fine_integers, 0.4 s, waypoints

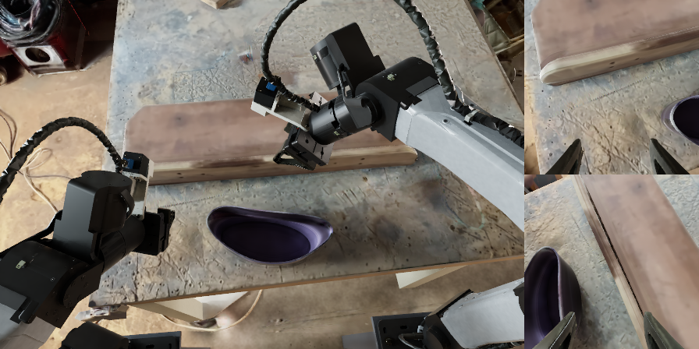R 313 -39 177, 19 57 -80, 92 -38 -6, 61. L 224 196 132, 58 -15 -80, -25 -97 1, 62. Camera 5 7 705, 43 0 -90, -7 -100 -3
31314,-3858,17730,-22259,-14553,-6897,6148,22358,19563,13206,28817,-3636,9521,6188

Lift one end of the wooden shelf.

32316,3199,16014,-19575,-16715,-6935,6094,22447,19678,13289,28848,-3472,9617,6110
